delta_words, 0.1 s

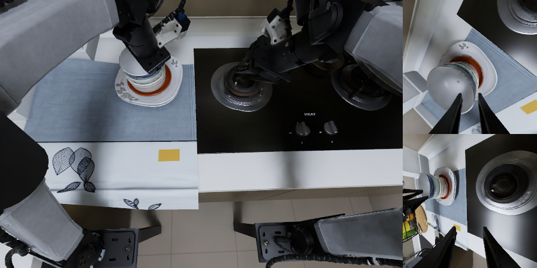R 117 375 323, -50 81 30, 85 52 1, 46. L -116 399 371, 0 93 36, 63 28 -73, 29. Camera 543, 2 92 39, 100 -2 0

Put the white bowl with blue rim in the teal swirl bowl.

R right 0 tipaway 0 open 1 L left 6 up 40 near 46 tipnear 3 ccw 1 open 15
